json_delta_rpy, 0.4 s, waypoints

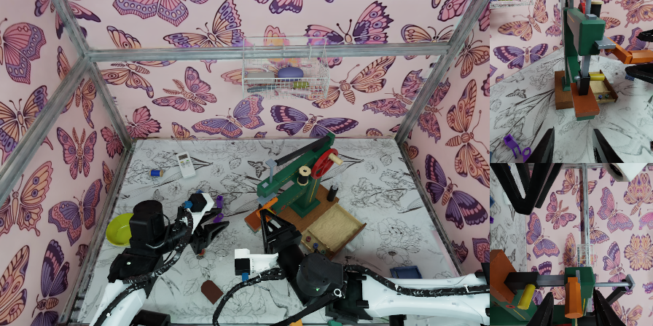R 206 30 296, 89 45 -1, 2 -2 100, 37. L 235 140 250, 51 -82 -25, -85 -53 1, 38. Camera -108 70 880, 64 1 -77, 0 -100 -2

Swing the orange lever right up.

{"right": {"position": {"x": 1.6, "y": 0.4, "z": 1.0}, "rotation": {"roll": 0.3, "pitch": -0.1, "yaw": 1.4}, "grip": 0.41}, "left": {"position": {"x": -0.6, "y": 0.1, "z": -0.3}, "rotation": {"roll": 0.0, "pitch": -0.1, "yaw": 0.3}, "grip": 0.40}}
